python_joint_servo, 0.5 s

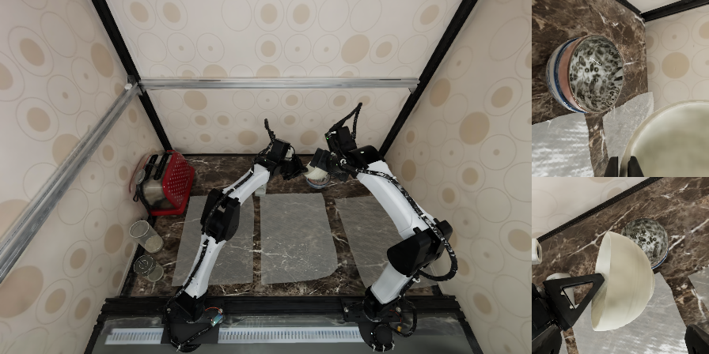R joints 23 99 106 -59 13 43, 421 -164 274, 63 4 -78, -32 -90 -30, 88. L joints -32 136 123 -25 31 -53, 491 -108 172, 30 -79 -53, -7 -57 82, 8. Camera -124 64 881, 63 -1 -77, -1 -100 0
right.servo_j([0.405, 1.726, 1.853, -1.036, 0.222, 0.754])
right.gripper.move(0.088)
left.servo_j([-0.563, 2.375, 2.142, -0.428, 0.534, -0.929])
left.gripper.move(0.008)

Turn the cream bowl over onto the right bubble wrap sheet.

right.servo_j([0.411, 1.665, 1.796, -0.995, 0.207, 0.951])
left.servo_j([-0.550, 2.406, 2.151, -0.403, 0.650, -1.107])
left.gripper.move(0.000)
